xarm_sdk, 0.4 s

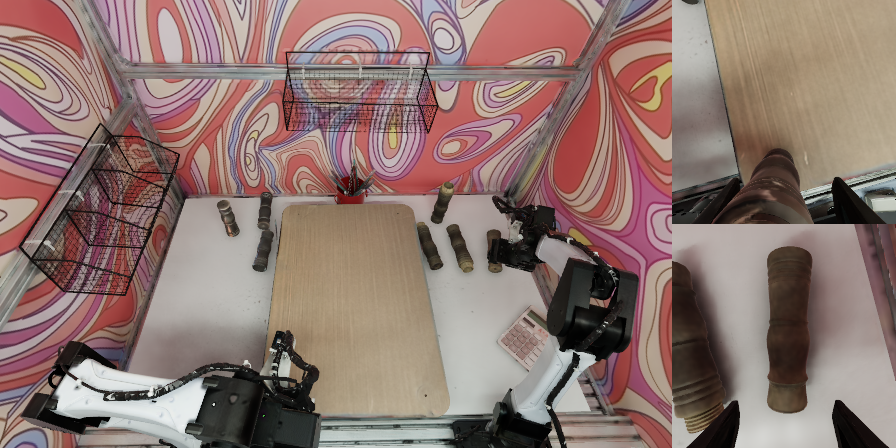R 430 -425 65, 44 -3 -90, -24 -97 -9, 67. L 69 154 190, 53 -13 -84, -25 -97 0, 63. Camera -112 61 894, 63 -2 -78, -2 -100 1
right.set_servo_cartesian([430.3, -424.8, 65.2, -174.4, -25.5, -16.6])
right.set_gripper_position(627)
left.set_servo_cartesian([69.1, 153.9, 190.5, 180.0, -32.9, -14.2])
left.set_gripper_position(596)

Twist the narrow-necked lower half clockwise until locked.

right.set_servo_cartesian([430.2, -424.6, 65.2, -174.4, -25.4, -16.5])
right.set_gripper_position(622)
left.set_servo_cartesian([73.9, 151.7, 197.3, 178.6, -35.3, -12.5])
left.set_gripper_position(467)
